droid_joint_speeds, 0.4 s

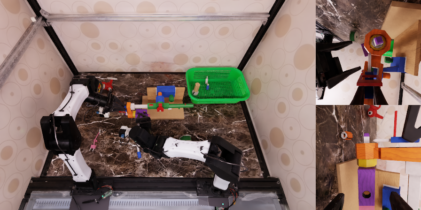R joints 73 101 62 4 44 -56, 291 71 154, 87 27 -42, 45 -3 89, 61. L joints -1 109 93 -81 59 -91, 343 162 198, -5 -86 -52, 99 1 -12, 11. Camera -89 -15 912, 53 0 -85, 0 -100 0

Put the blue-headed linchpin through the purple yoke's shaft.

[-0.07, 0.11, 0.07, 0.07, -0.05, -0.05, 0.31, 0.00, 0.00, 0.00, -0.01, 0.00, 0.00, 1.00]
